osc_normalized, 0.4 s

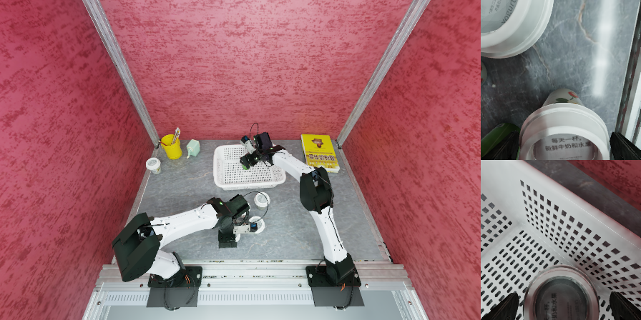R 543 16 88, 49 47 -73, 70 -71 2, 83. L 141 95 69, 1 -13 -99, -100 0 -1, 85. Camera -121 63 891, 63 -1 -78, 0 -100 1

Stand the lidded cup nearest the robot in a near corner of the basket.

[0.000, 0.002, -0.004, 0.004, 0.000, 0.001, -0.74, -0.002, -0.002, 0.001, -0.005, 0.006, -0.009, -0.59]
